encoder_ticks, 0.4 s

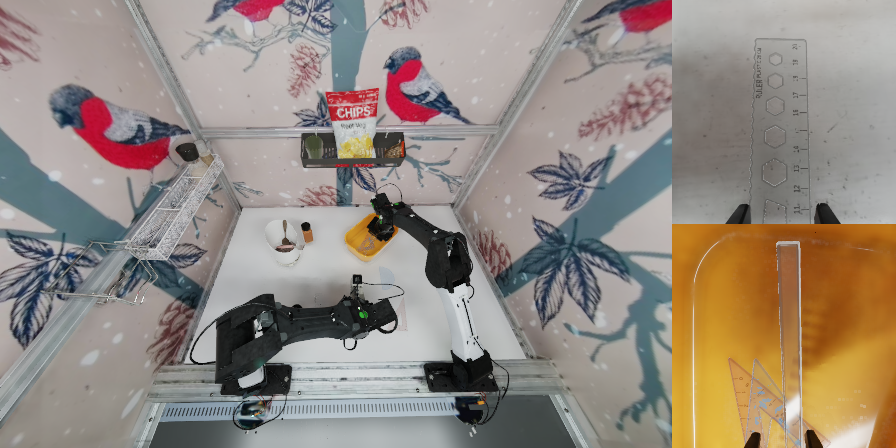R joints 21 139 121 -53 1 59, 513 -116 51, 30 10 -95, -59 -76 -27, 23. L joints -71 101 60 -34 -33 -63, 201 1 69, 57 -4 -82, -7 -100 0, 31. Camera -52 62 798, 65 0 -76, -1 -100 -1
2284,3627,3421,1445,2064,2719,23,1236,3196,2735,1661,1676,1331,31

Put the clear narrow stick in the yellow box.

2287,3632,3413,1462,2054,2720,22,1236,3196,2735,1661,1676,1331,20
